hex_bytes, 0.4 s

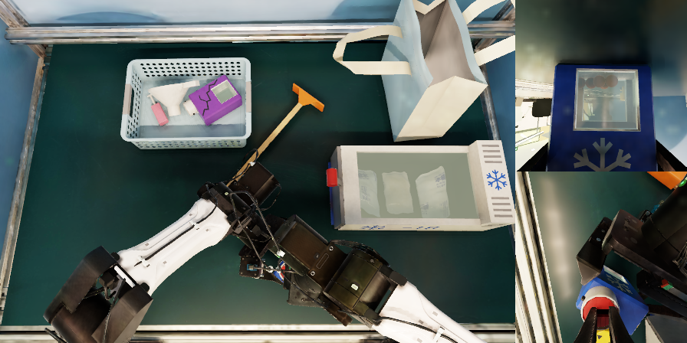R 54 711 23, -28 96 8, 11 -5 99, 10. L 55 777 43, 65 57 -50, 60 2 80, 80. Camera 853, -1 96 29, 100 1 0

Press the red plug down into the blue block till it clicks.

7D07F788F8047F8801E55800800800800800800927
